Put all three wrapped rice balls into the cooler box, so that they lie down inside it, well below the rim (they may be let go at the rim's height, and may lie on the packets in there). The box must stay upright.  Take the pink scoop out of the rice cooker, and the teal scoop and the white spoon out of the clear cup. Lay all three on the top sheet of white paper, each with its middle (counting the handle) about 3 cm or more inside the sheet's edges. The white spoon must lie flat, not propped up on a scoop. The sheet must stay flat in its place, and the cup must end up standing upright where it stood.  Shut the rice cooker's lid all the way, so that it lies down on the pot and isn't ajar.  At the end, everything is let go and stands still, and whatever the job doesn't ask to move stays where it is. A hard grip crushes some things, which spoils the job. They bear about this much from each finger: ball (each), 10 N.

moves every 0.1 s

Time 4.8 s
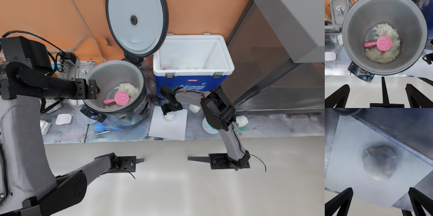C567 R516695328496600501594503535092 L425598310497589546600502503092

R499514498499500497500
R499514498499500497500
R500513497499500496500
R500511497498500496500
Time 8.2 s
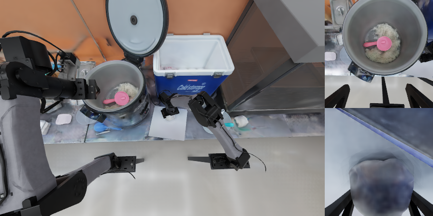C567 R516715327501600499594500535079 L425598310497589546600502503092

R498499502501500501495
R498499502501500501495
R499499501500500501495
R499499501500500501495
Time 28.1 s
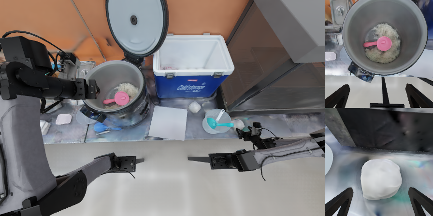C567 R652707302488558580599499515092 L425598310497589546600502503092

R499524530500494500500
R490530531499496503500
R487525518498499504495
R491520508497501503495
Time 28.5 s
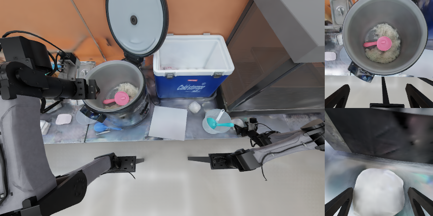C567 R651711311484557581598498521089 L425598310497589546600502503092

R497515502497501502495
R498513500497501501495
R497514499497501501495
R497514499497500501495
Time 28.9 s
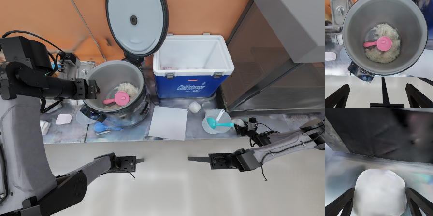C567 R651712311484557581598499520082 L425598310497589546600502503092

R497512499497500501495
R497508500498500501495
R498505500498500500495
R498505499498500500495
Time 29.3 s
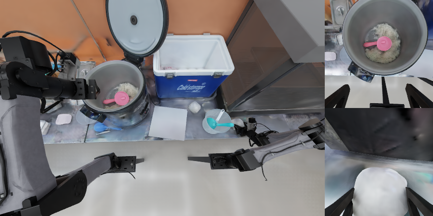C567 R651713311484557580598500519078 L425598310497589546600502503092

R498505499498500500495
R498505499498500500495
R498504498498500500495
R498504498498500500495
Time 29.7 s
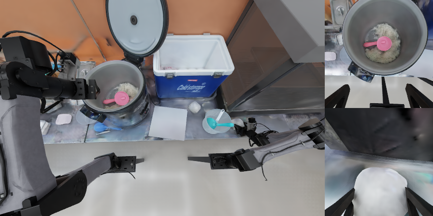C567 R651713311484557581598499519075 L425598310497589546600502503092

R498488498498500500509
R498472498
R497456498
R498440499499499500500
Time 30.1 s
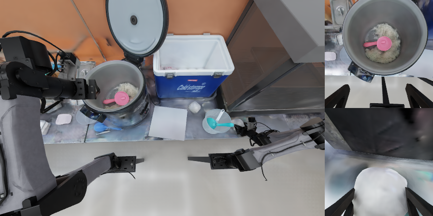C567 R650710310485562577598500519075 L425598310497589546600502503092

R496428502502498500500
R490425503502497500500
R485445501502497502500
R484467499502497504500
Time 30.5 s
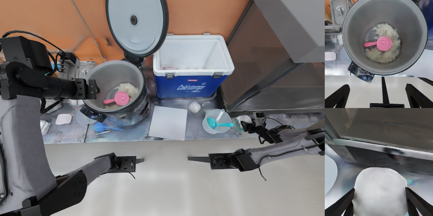C567 R651693311487563576598495520075 L425598310497589546600502503092

R487484498502498505500
R489487498503499505500
R492485500505499503500
R493484501505499502500
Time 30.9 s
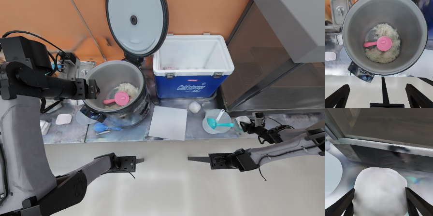C567 R649693310485565574598499521075 L425598310497589546600502503092

R495483502506499502500
R500483504506499500500
R502487504506499500500
R500493503504499500500
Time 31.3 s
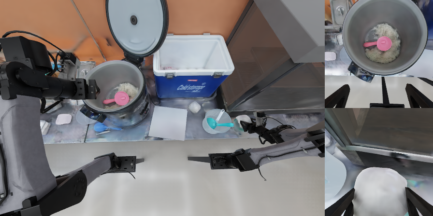C567 R647689311483563576598500522075 L425598310497589546600502503092

R500498501
hold
R502501499
R502501499
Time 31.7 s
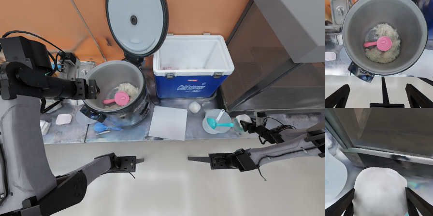C567 R647689311482561577598500522075 L425598310497589546600502503092

R502501499
hold
hold
R486483499498498500500
R472466499497497499500
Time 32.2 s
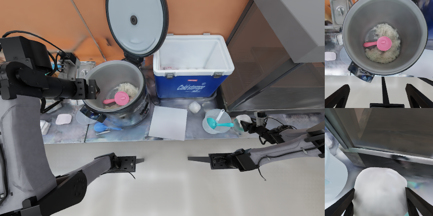C567 R646686311483561577597499523075 L425598310497589546600502503092

R456453500496495500500
R448452502495494500500
R442462502493495504500
R440469500491497507500
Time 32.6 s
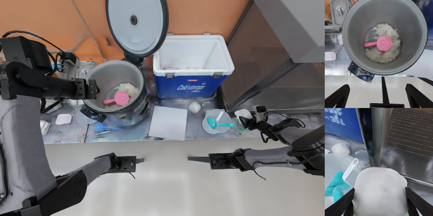C567 R631667313479560577594493532075 L425598310497589546600502503092

R442472502490499508500
R446471505490500508500
R452470511490502507500
R456469514490504507500
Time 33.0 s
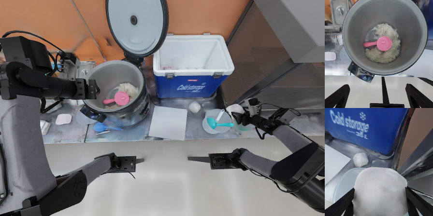C567 R611655316469562573591498541075 L425598310497589546600502503092

R463466522491506506500
R472458531493508503500
R480453541495510501500
R484451546496511501500
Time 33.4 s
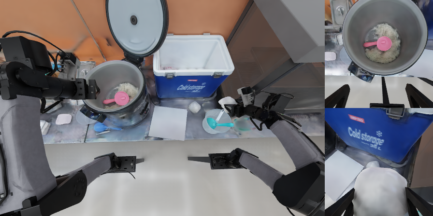C567 R597645322464564568590505544075 L425598310497589546600502503092

R488452551497512500500
R490457555496513500500
R492463558496513500500
R494465559496514499500
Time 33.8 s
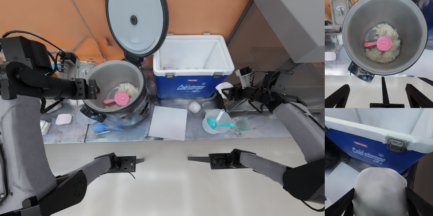C567 R588628339464565567591508541075 L425598310497589546600502503092

R498470557497514498500
R499475553499513497500
R501479550499512497500
R500484550499512497500
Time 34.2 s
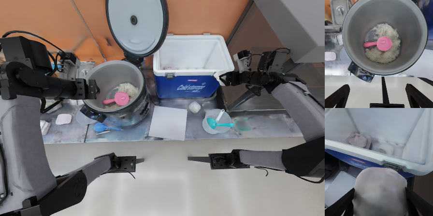C567 R585621354467568566593510535075 L425598310497589546600502503092

R500485553500512496500
R499487554501512496500
R502490540501510496500
R502494541501510496500
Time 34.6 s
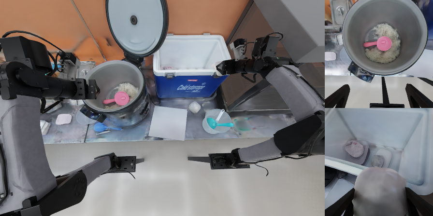C567 R582618365470569566594510532075 L425598310497589546600502503092

R502498544501510495500
R499499554502510494500
R498508555501510493500
R499515552500511493500
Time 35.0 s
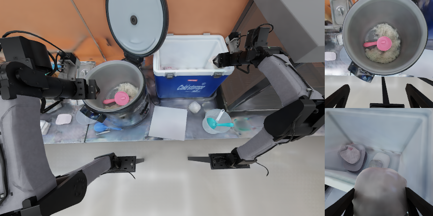C567 R580619377474571565595509528075 L425598310497589546600502503092

R502518548500511492500
R504513537501510493500
R505513530502509493500
R505512525503508494500
